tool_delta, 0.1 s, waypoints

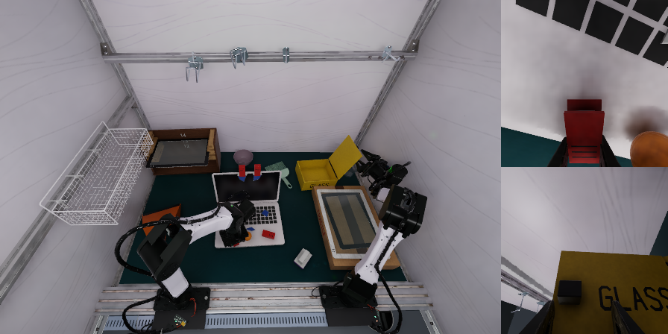R 520 691 685, -43 -7 90, -23 97 -4, 50. L -68 860 334, 0 100 -1, 92 0 39, 27. Camera 890, 0 75 66, 100 0 0

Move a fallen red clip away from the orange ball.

R492486499501497498501 L500500500500500500473
